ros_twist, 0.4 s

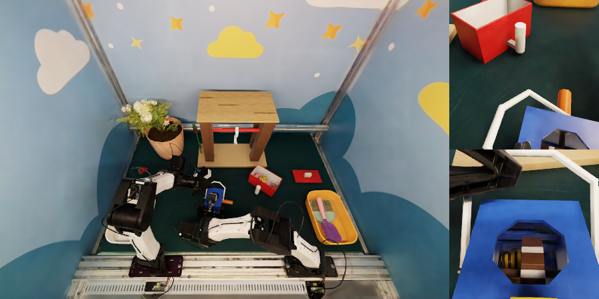R 240 90 55, 88 -13 -45, -15 -99 -2, 74. L 309 99 114, 3 -92 -38, -100 -4 3, 0. Camera -105 57 884, 64 -2 -77, 0 -100 2

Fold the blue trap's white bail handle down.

right_twist: {linear: {x: -0.002, y: 0.000, z: -0.005}, angular: {x: -0.01, y: 0.02, z: 0.01}}
right_gripper: {position: 0.057}
left_twist: {linear: {x: 0.030, y: -0.005, z: -0.090}, angular: {x: 0.00, y: 0.00, z: 0.00}}
left_gripper: {position: 0.000}
